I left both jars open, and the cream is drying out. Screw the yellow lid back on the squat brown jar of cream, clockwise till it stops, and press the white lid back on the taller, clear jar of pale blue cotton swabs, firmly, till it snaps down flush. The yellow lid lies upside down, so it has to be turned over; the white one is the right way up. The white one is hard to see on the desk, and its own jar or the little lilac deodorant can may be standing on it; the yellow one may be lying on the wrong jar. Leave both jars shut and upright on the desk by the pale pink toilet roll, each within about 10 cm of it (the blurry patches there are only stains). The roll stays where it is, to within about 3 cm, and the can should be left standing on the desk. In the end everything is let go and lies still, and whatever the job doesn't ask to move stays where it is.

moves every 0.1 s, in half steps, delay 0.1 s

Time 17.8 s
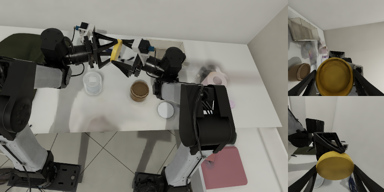C561 R495617352404496529529477593082 L496615357596498529502401485093

hold
R500504500
R500504500
R500504500 L475504494
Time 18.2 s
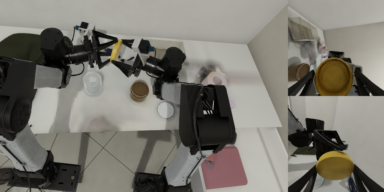C561 R495616352404495529529476593082 L496615357596497529502401485094

R500504500 L447506488
L427512491509500505500
L413516500519498511500
R500514526498508491490 L427518511533498520500
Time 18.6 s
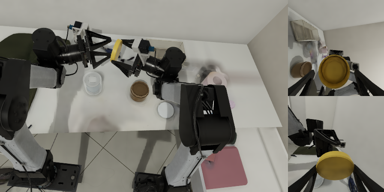C561 R495616352404495529529476593082 L487615357595497530503402482094

R500524551499518483490 L444522519543500525500
R500536574501526472490 L452524530546498530500
R501546586500532462490 L453530534548496531500
R505562580497532454490 L453536534546496530500
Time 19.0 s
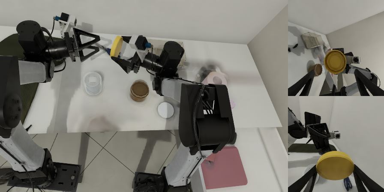C561 R494618360407503537535470589082 L479615361595502532516410459094

R510576571495530448490 L456540532545496531500
R513582556491524443490 L464540526545496531500
R516580543490520439490 L472542519543494529500
R520568525490512439490 L480544510542494528500
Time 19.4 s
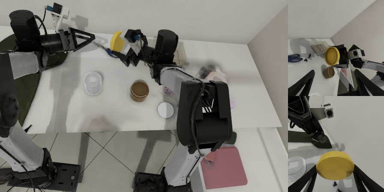C561 R495626371417525550539461584082 L475615364593507535529427438094

R524558511489506437490 L482538509543492529500
R528552496487500439490 L485532510545490531500
R529546485486496437490 L483526508545490531500
R529542472485490438490 L485520507548488531500
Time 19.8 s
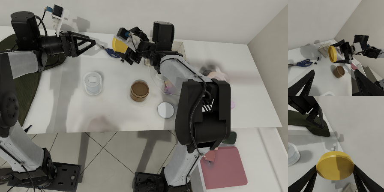C561 R499631373430549552528452583082 L474618365591511539539447424094

R530540467483486440490 L485516504549490530500
R532536457481482441490 L487516500549490530500
R536536452479480440490 L488514501550490532500
R537532443477478442490 L488512501552490533500
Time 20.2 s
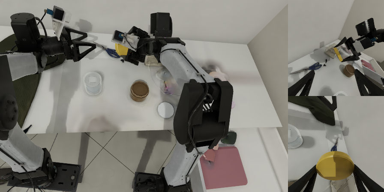C561 R502633371442567547512450586082 L473619365589513544546469417094

R537528438477474445490 L490508503553490532500
R540526431475470446490 L490510503553490532500
R542522427475468449490 L490512503553490532500
R542520424473468450490 L490510503553490532500
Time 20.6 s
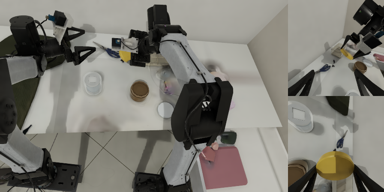C561 R507634366457583536489456589082 L472620365585514551552498415094

R542518421472466451490 L492506503554490534500
R541520419472464451490 L494504502552492530500
R543522418470464452490 L494504502548492529500
R546530416470462455490 L496506501533494520500
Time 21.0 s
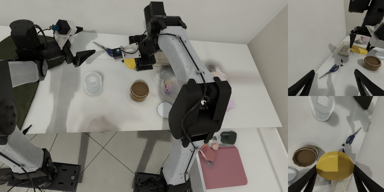C561 R513635358474594523466468589082 L472621365581512557553526420094

R549532416468462456490 L497506500520496512500
R545538421468462462490 L499508498509496508500
R540540428470466468490 L500512497
R534540433472470474490 L500514497
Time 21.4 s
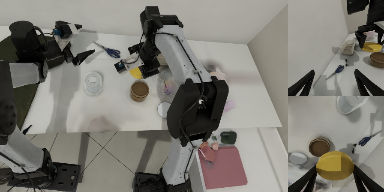C561 R519639350490599511447485583082 L471620366579510560552539424094

R527534441476478479490 L499514496
R519530452479484486490 L499512496
R512526463483490491490 L499508498
R510526467485492494490 L499504498
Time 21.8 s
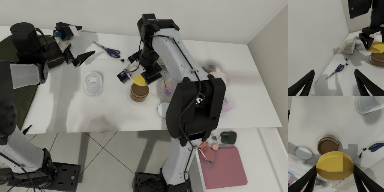C561 R522643345498600504437496578082 L471621365579511561553540425094

R508528471486494496490
R505528473488496497490
R504524476489496496490
R504524476489496496490 L500504500
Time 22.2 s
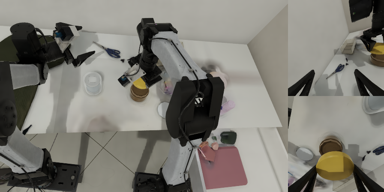C561 R523647344500600502436498577082 L471621365579511561553540425094

R504518476489496496490
R503514478489496499490
R503510478489498499490
R501510476489498499490
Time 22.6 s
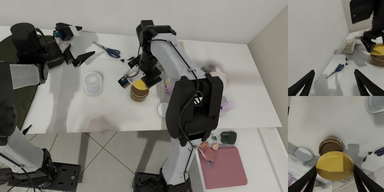C561 R523648344501600503436498576082 L471621365579511561553540425094

R503510475489498499490
R503510475489498499490
R503506478489498499490
R501502482492498499490
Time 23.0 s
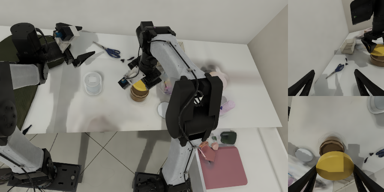C561 R524649342501600501435500576082 L471621365579511561553540425094

R500502487493500501490
R499500493
R498500497
hold
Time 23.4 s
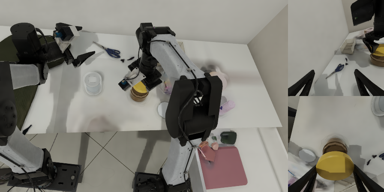C561 R524649341502600497435503576082 L471621365579511561553540425094

R497498502
R497498502
R497498502
R498498504
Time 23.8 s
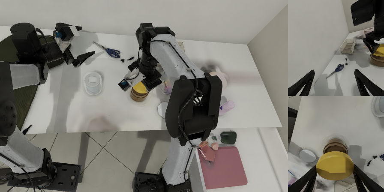C561 R524649340501600497435503576082 L471621365579511561553540425094

R498498504
R500498503
R500498503
R500498503
R500510503
R498522501
R499532498
R499540493
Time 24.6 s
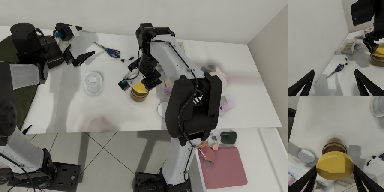C561 R523651341501600497435503576082 L471621365579511561553540425094

R499530496
R497516500
R497518500
R499528496499500498490
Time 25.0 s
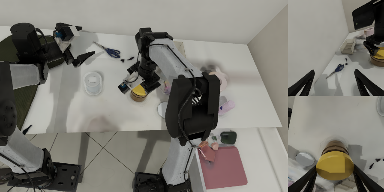C561 R523654340501600498435502576082 L471621365579511561553540425094

R501536492
R501536492496500498490
R502532493
R502528493
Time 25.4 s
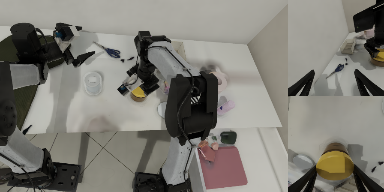C561 R523657340501600497435503576082 L471621365579511561553540425094

R503528490496500498490
R504534489495500497490
R504536489495500497490
R503534490
R504530492496502498490
R504530492
R504530492
R504530492
R504530492
R504530492
R504530492
R504530492
R504530492
R503530490
R504530492
R504530492
R504530492
R504530492
R502510496499500498490
R500490500502500499490
R500482500
R500474500
R500476503502544499490
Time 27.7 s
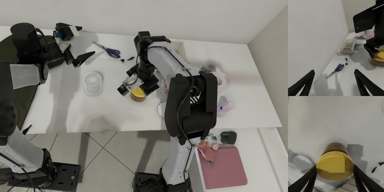C561 R523656340501600497435503576082 L471622365579511561553540425094

R500482500502586499490
R500488497502622499490
R502490496500642500490
R502502496499608498490
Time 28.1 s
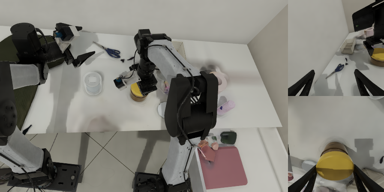C561 R522655340500600497474503596082 L471622365579511561553540425094

R502512493499570498490
R502522493498536497490
R502530493496520498490
R502528493496510498490
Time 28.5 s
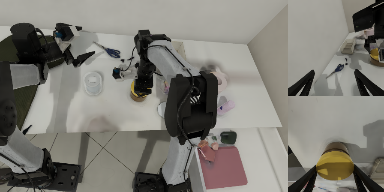C561 R522656340500600497501503600082 L471622365579511561553540425094

R502530493496506498490
R502528493496504498490
R503528490
R503526490
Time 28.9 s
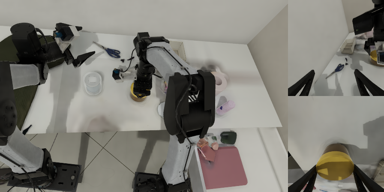C561 R522659340500600496502504600082 L471622365579511561553540425094

R502522493
R502518493499504498490
R502520493
R502520493
R502520493
R502520493
R502518493
R502520493
R502520493
R502518493
R502518493
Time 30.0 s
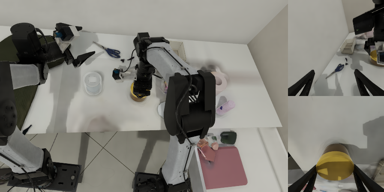C561 R522659340500600496503504600082 L471622365579511561553540425094

R502518493
R502518493
R502518493
R502518493
R504520492
R503520490
R503520490496528498490
R503520490495554497490
R503520490495576497490
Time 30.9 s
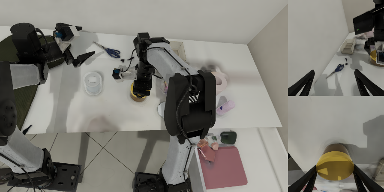C561 R522659340500600497508503600082 L471622365579511561553540425094

R503520490495588497490
R503520490495594497490
R506520488493596495490
R506520485492598496490
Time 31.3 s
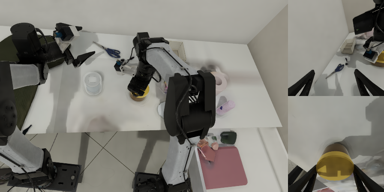C561 R521659341499600499545502589082 L471622365579511561553540425094

R508520484492600496490
R508520484492600496490
R508520481492600496490
R508520481491600495490
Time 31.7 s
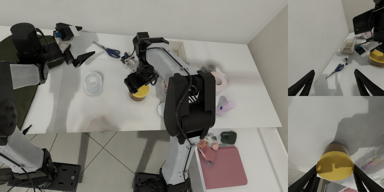C561 R520659342499600500583501556082 L471622365579511561553540425094

R507520479489600496490
R507520479489600496490
R505520481490600497490
R505520481490600497490
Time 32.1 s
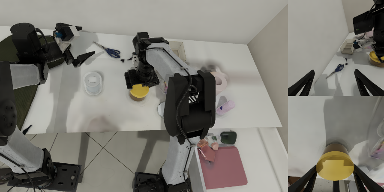C561 R521659342500600500599500513082 L471622365579511561553540425094

R504520482490600497490
R504520482490574497490
R504520482492548499490
R503496488493526501490
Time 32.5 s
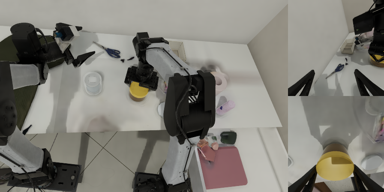C561 R521659343501600500597500476082 L471622365579511561553540425094

R503474490496514501490
R505444493499510511490 L518500491500506500500
R510416503503508520490 L536500482500512500500
R511416511509508518490 L538500480499512498500
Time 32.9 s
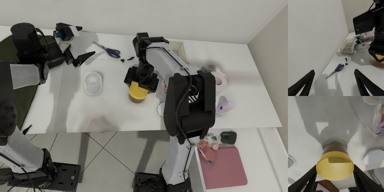C561 R520657340497600495596502471082 L473621365580511560551540424094

R519408518515508526490 L555500472499516498500
R521402517519506534490 L566500464500518500500
R517400515520504535490 L568502460499520498500
R515396519522504538490 L573502453499522498500
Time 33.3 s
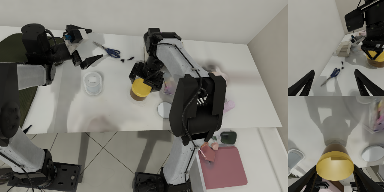C561 R523652341486599496593512465082 L481622362584511553545540420094

R509394518524502540490 L573496453500522500500
R506398518524500540490 L571494454500520500500
R509396518525500541490 L574494452500522500500
R508392517526500543490 L574494449500522500500
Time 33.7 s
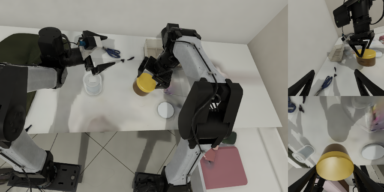C561 R527643343467594501587531461082 L495622356591511541534539414094

R507394515527500540490 L570494453500520500500
R506392513527500540490 L564494455500520500500
R501394512527500537490 L554494462500516500500
R499400511526500536490 L547494469500514500500
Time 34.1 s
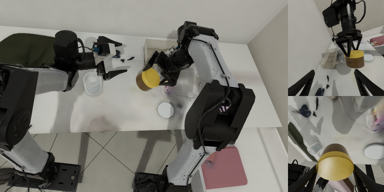C561 R530636344454588506580544459082 L505622350595511531524539411094

R497406510525500531490 L539494475500510500500
R496414508523498525490 L529494482500508500500
R496416508524498524490 L523494487
R498420507523498523490 L518494491500504500500
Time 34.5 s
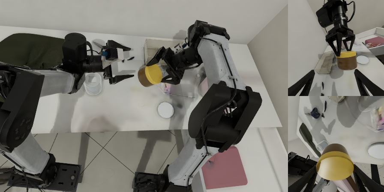C561 R531630345443582509573555459082 L512622345597511524518539410094

R499424506523500523490 L517494492
R501424507523500520490 L516494495500502500500
R499424508523500520490 L515494496500502500500
R499422508523500520490 L516496498500502500500
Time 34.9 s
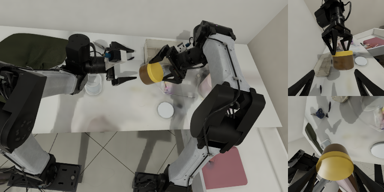C561 R532627346438577511568561459082 L514622344597511521515540410094

R498426507522498518490 L512498499
R497436505521498514490 L508500501
R494444505519498511490 L504500502
R494448505517498509490 L502500503
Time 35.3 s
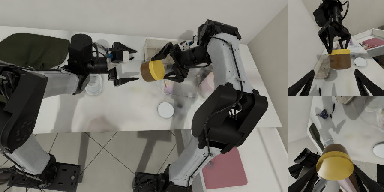C561 R532624346435575513565564459082 L515622343597510520514540410094

R494450505519498508490 L501500504
R495450507519498508490 L501500504
R497454505518498506490 L501500504
R498460504515500506490
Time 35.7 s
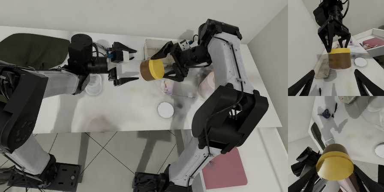C561 R532622346433573515564566461082 L516621343597511520514540410094

R498472501510500503490
R500490500
hold
R501508502
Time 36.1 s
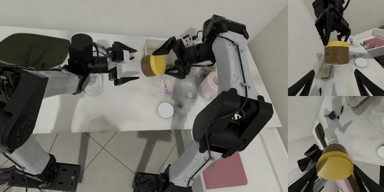C561 R532617346432570519563570465082 L516621344597511521515540410094

R501508502
R501508502
R501508502
R501508502
R501508502
R501508502
R501508502
R501506502
R501506502 L523502500
R501506502 L544506498503502500500
R501506502 L543506499
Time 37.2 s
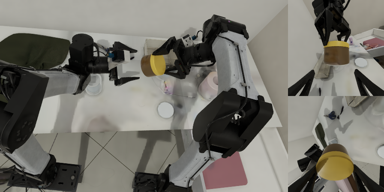C561 R532617346432570519563570466082 L519622343597511520514539409094

R501506502 L539504505
R503506500 L530498512504496499500
R503506500 L531494514507494499500
L525494509506496498500
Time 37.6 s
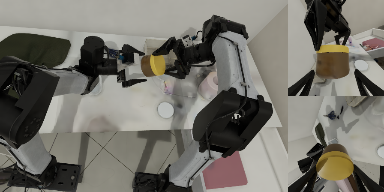C561 R532617346431571518563570465082 L524624343597512519513539409094

L519494508506496498500
L516496510504496499500
L519494511504498499500
L519494508
